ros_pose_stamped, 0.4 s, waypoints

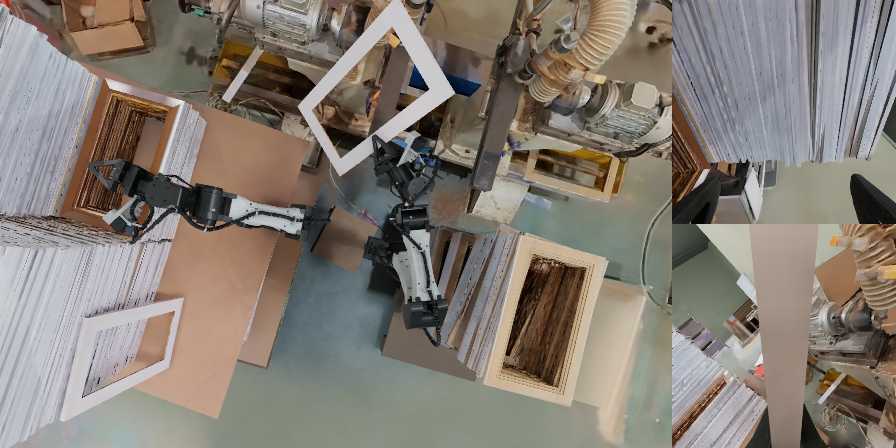R 286 -55 344, 67 74 2, 58 -51 -64, 12. L 0 510 488, 6 100 -1, 8 1 100, 94. Camera 5 10 1349, 3 -2 -100, 28 -96 3
right_pose: {position: {x: 0.2860, y: -0.0550, z: 0.3437}, orientation: {x: -0.699, y: -0.050, z: -0.516, w: 0.492}}
right_gripper: {position: 0.0117}
left_pose: {position: {x: -0.0002, y: 0.5105, z: 0.4876}, orientation: {x: -0.049, y: -0.710, z: -0.702, w: 0.009}}
left_gripper: {position: 0.0940}

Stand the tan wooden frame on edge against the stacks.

right_pose: {position: {x: 0.3099, y: 0.0512, z: 0.3932}, orientation: {x: -0.612, y: -0.299, z: -0.550, w: 0.483}}
right_gripper: {position: 0.0000}
left_pose: {position: {x: 0.1009, y: 0.4728, z: 0.5026}, orientation: {x: -0.094, y: -0.680, z: -0.720, w: -0.102}}
